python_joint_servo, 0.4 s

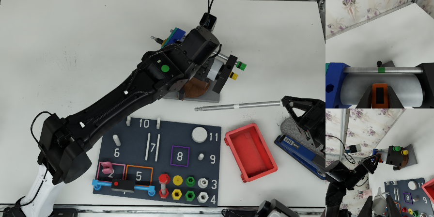R joints -33 56 68 -67 -57 21, 236 -295 318, 73 53 -42, -14 -49 -86, 18. L joints -49 129 125 -43 -15 -15, 419 -119 205, 64 -33 -69, -47 -88 -1, 20. Camera -23 -23 990, 34 0 -94, 1 -100 1
right.servo_j([-0.583, 0.986, 1.190, -1.172, -1.002, 0.369])
right.gripper.move(0.018)
left.servo_j([-0.859, 2.247, 2.179, -0.750, -0.268, -0.267])
left.gripper.move(0.020)

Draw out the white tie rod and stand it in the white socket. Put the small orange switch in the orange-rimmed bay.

right.servo_j([-0.333, 0.957, 1.385, -1.255, -0.798, 0.345])
right.gripper.move(0.001)
left.servo_j([-0.863, 2.287, 2.359, -0.873, -0.256, -0.265])
left.gripper.move(0.000)
